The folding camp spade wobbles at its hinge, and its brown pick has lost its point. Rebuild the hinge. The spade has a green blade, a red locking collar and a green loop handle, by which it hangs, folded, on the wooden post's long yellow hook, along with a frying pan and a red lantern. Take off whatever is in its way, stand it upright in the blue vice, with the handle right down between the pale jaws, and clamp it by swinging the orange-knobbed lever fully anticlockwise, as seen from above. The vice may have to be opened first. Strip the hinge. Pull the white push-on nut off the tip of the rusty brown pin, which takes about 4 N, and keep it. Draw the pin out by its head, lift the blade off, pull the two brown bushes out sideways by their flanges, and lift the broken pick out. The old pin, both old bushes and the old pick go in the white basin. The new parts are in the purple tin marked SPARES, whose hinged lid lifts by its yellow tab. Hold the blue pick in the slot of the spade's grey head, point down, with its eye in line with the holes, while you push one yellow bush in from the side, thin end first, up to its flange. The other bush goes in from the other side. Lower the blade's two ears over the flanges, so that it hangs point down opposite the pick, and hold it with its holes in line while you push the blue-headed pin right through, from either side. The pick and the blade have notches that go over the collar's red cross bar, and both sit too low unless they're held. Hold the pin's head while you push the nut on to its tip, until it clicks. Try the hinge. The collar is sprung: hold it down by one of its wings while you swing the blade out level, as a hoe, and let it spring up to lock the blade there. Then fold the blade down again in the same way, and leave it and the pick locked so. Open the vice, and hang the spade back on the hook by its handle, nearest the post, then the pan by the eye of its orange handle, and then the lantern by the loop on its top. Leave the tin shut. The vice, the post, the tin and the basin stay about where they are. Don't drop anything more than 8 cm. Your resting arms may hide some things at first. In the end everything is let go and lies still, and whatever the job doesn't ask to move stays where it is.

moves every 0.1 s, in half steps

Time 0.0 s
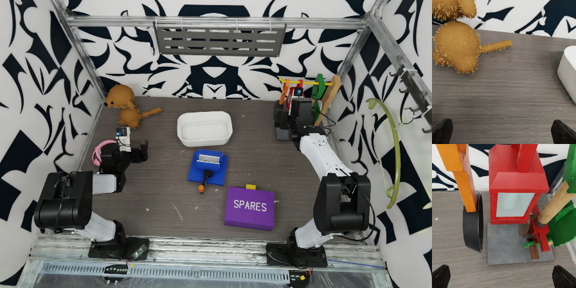C556 R572676406518556581598490485091 L417703393512537592599492490092

R482502510510464499489 L543504461481528506492
R466504519519430497489 L585508421463558512492
R471512518523414496483 L609476402462574515488
R474502518529410496488 L620450403467582517491
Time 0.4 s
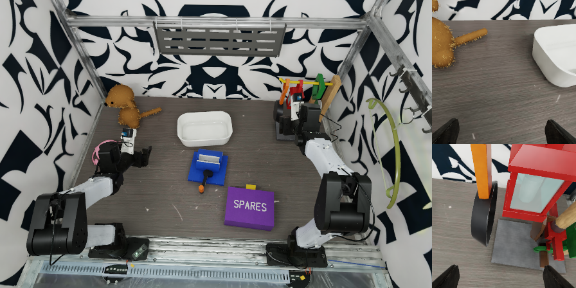C556 R572682406497555584599491509072 L427698385529546584595496470078

R472504517529410496483 L617444403468582518487
R471516513526410496489 L612450397466580519491
R471524507524410497484 L608450392466580519487
R473524500523410498489 L605446389466580519491
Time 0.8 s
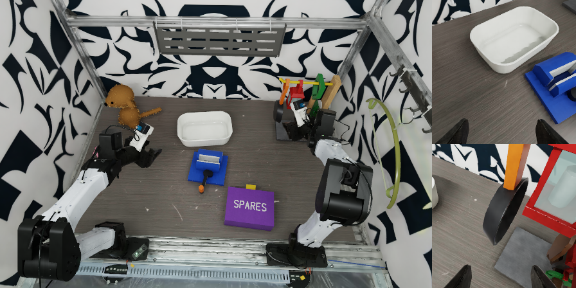C556 R572689407465550579589490545050 L444685375553557563577500436061

R476516500524412500483 L605426408477574516487
R477508499525414501488 L606412426485570513491
R490508509523424501483 L571446447487548509500
R502514517518434502489 L535482461488528505500
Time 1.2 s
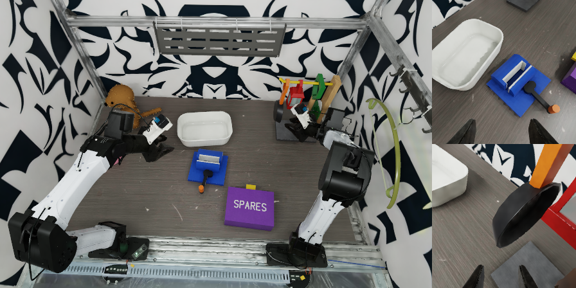C556 R572693410441544567569485571031 L459671368565562544554502416051

R500508508511454503495 L507510466487514504500
R493500493507472505500 L503510476490508501500
R484494479503482506500 L504504483494506500500
R487488485501490507500 L505500488496506498500
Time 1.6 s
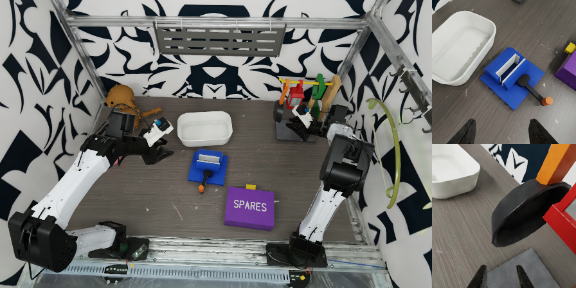C556 R573695412430542558556481581026 L459672365565566538551500414051

R492488491501492507500 L505498490
R495486494501494507500 L503496494
R496488496501496504500 L503494497
R499492499 L501494501
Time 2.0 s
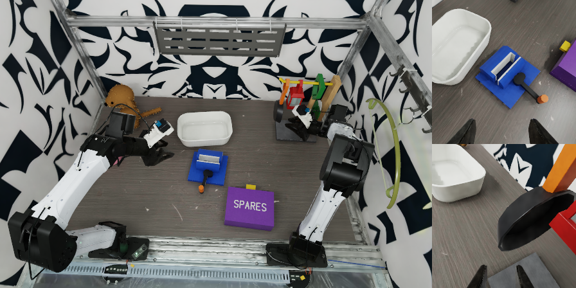C556 R572694411428540556554482582026 L460673364566566536549498413051

R501496499 L501494504
R503498500 L501494504
R504498502 L500496503
R503498503
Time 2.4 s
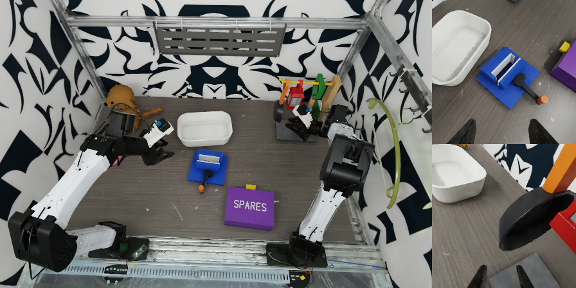C556 R572694411427540556554482582026 L460672364566566536549498413051

hold
hold
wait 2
R479512522
R455522543499504496500
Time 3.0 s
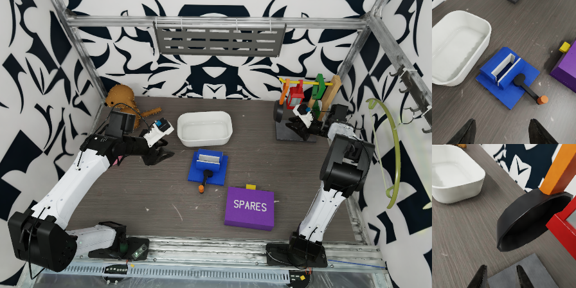C556 R572694412428539557554481582026 L460672364566566536549498413051

R451528544
R450536537497502497500
R475532523
R491532514496504498500
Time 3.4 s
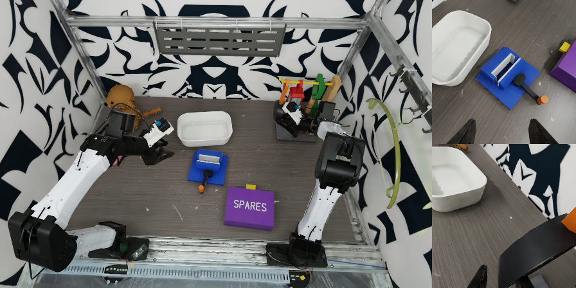C556 R564695417426539555552480583026 L460672364566565536549498413051

R498528507493506498500
R498526504493504498500
R500524503493504498500
R500524503494504497500
R500522503494504497500
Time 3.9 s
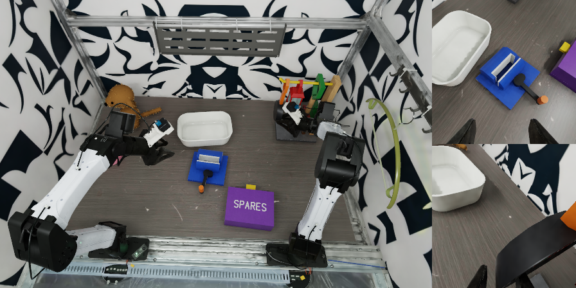C556 R564696417427539556553481583026 L460672364566565536549498413051

R500522503494504497500
R501520501496504498500
R499516501
R497510500
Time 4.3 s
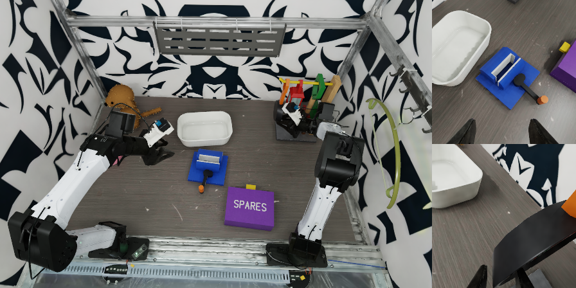C556 R565698418428541557554481582026 L460672364566565536549498413051

R496506498
R496504498
hold
hold
